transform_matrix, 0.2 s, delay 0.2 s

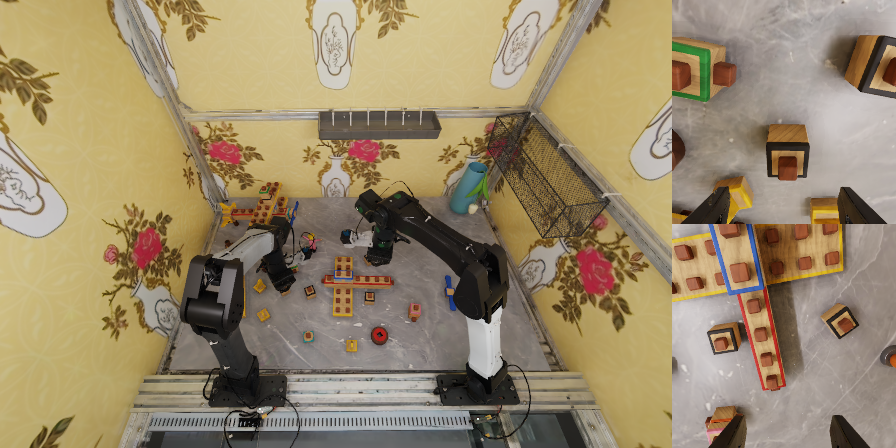R 333 -56 169, 10 6 -99, 98 -20 8, 47. L 307 248 72, 0 0 -100, -84 -54 -1, 63. Camera -141 58 882, 65 1 -76, 0 -100 -2
right matrix: 0.193 0.976 0.098 0.333 0.978 -0.199 0.060 -0.056 0.078 0.084 -0.993 0.169; gripper: 0.047
left matrix: 0.542 -0.841 0.004 0.307 -0.841 -0.542 0.004 0.248 -0.001 -0.006 -1.000 0.072; gripper: 0.063

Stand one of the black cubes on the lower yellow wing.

left matrix: 0.544 -0.839 -0.004 0.305 -0.839 -0.544 0.009 0.249 -0.010 -0.002 -1.000 0.065
